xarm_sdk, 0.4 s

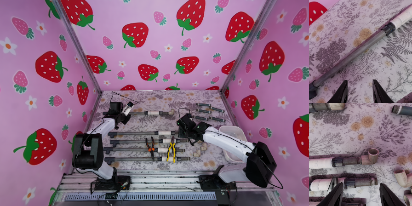R 268 -142 109, 49 1 -87, -9 -99 -7, 59. L 414 259 102, 63 -18 -76, -56 -78 -27, 38. Camera -133 45 894, 64 1 -77, -1 -100 -2
right.set_servo_cartesian([268.3, -141.8, 108.9, -175.7, -28.8, -7.4])
right.set_gripper_position(538)
left.set_servo_cartesian([414.5, 258.5, 102.0, -160.1, -36.6, -47.5])
left.set_gripper_position(347)

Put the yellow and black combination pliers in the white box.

right.set_servo_cartesian([233.5, -102.1, 106.8, -178.1, -20.3, -10.3])
right.set_gripper_position(533)
left.set_servo_cartesian([422.1, 239.8, 102.8, -159.9, -28.9, -56.8])
left.set_gripper_position(341)
